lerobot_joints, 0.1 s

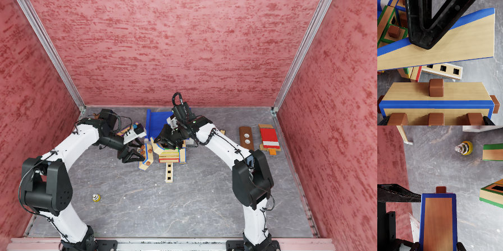R joints 34 113 98 -38 -35 51, 360 59 189, 9 76 -65, -3 -65 -76, 31. L joints -8 101 80 -60 48 59, 332 134 162, 2 -74 -67, -95 -22 22, 77. Camera -126 -62 893, 64 0 -77, 0 -100 0
{"right_j1.pos": 34.5, "right_j2.pos": 112.7, "right_j3.pos": 98.1, "right_j4.pos": -37.7, "right_j5.pos": -35.2, "right_j6.pos": 50.7, "right_grip.pos": 32, "left_j1.pos": -7.6, "left_j2.pos": 100.7, "left_j3.pos": 80.3, "left_j4.pos": -59.6, "left_j5.pos": 47.8, "left_j6.pos": 59.4, "left_grip.pos": 80}

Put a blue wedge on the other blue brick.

{"right_j1.pos": 35.1, "right_j2.pos": 113.4, "right_j3.pos": 97.4, "right_j4.pos": -36.4, "right_j5.pos": -35.1, "right_j6.pos": 50.8, "right_grip.pos": 0, "left_j1.pos": -7.6, "left_j2.pos": 100.8, "left_j3.pos": 80.8, "left_j4.pos": -59.6, "left_j5.pos": 47.8, "left_j6.pos": 59.6, "left_grip.pos": 38}
